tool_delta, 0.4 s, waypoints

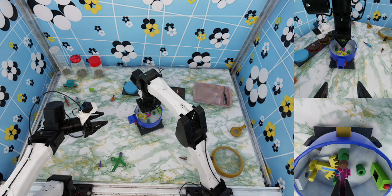R 13 776 448, 1 100 -2, 92 0 39, 6. L -179 670 351, 84 34 42, 45 -1 -89, 42. Camera 884, 1 83 56, 100 -1 0

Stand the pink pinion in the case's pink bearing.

R500500494501502500494 L500500500500500500501
